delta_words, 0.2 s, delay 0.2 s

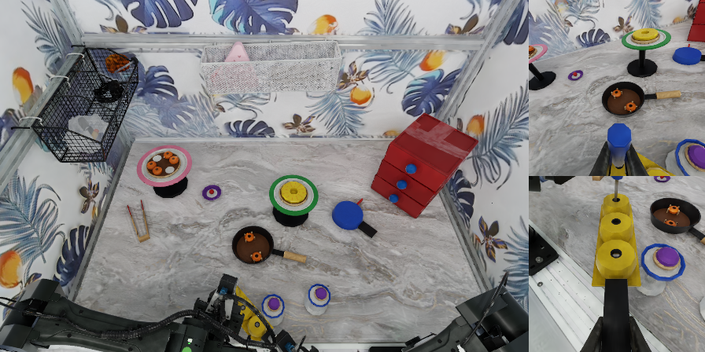R 36 785 129, -56 56 61, 74 0 67, 22. L -73 706 246, 22 35 91, 95 14 -28, 14. Camera 874, 0 78 62, 100 -1 0

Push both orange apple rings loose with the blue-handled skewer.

R left 1 up 2 tipleft 1 close 22 L right 2 up 1 near 1 tipnear 1 close 14
